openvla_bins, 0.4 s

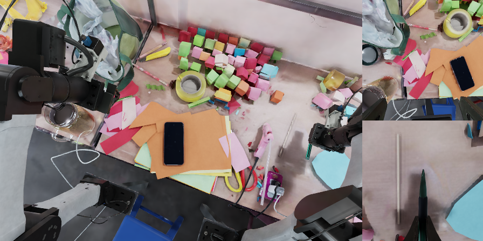R 467 68 695, 6 15 99, 92 38 -11, 10. L -207 -77 504, 17 -12 98, 93 36 -12, 92. Camera 768, 0 -27 -96

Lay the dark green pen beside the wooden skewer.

129 137 161 127 127 127 0 128 128 128 128 128 128 255
